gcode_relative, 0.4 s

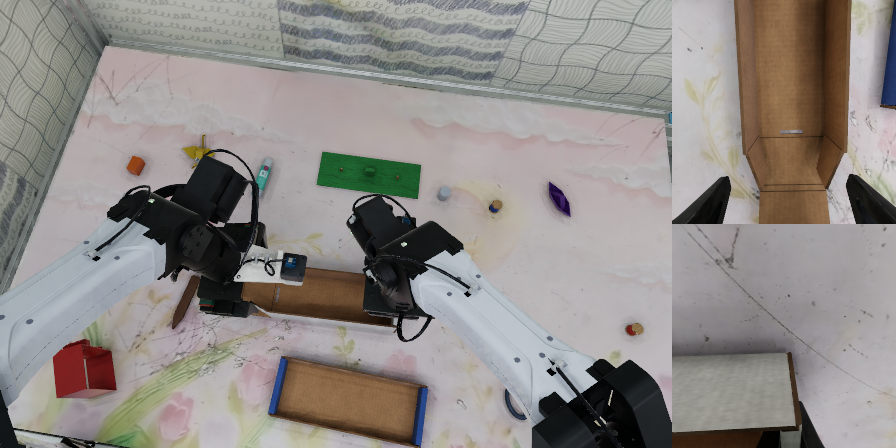R 309 -67 33, 1 -5 -100, 3 -100 5, 8. L 305 152 70, 1 -34 -94, -100 -1 0, 87. Camera 150 12 767, 35 4 -94, 15 -99 1

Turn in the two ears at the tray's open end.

T1 G91 G1 X0.0 Y0.0 Z0.0 A0.0 B0.0 C0.0 S1.5
T2 G91 G1 X0.7 Y-2.1 Z-9.8 A2.0 B-0.1 C-0.2 S87.4
